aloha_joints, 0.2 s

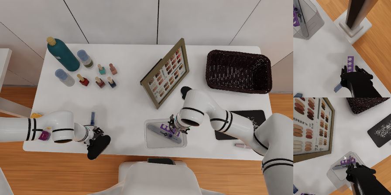R joints 51 104 -126 -96 53 99 103, 255 -100 85, 0 0 -100, -52 -86 0, 19. L joints -52 -66 -5 -109 121 -47 50, 208 262 27, 0 0 -100, -77 64 0, 42. Camera 145 4 850, 31 4 -95, 3 -100 -3
[-0.915, -1.146, -0.096, -1.911, 2.105, -0.815, 0.873, 0.68, 0.884, 1.812, -2.205, -1.684, 0.919, 1.733, 1.803, 0.30]

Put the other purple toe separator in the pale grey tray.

[-0.896, -1.189, -0.086, -1.871, 2.127, -0.809, 0.871, 0.61, 0.729, 1.683, -2.142, -1.867, 0.939, 1.786, 1.913, 0.55]
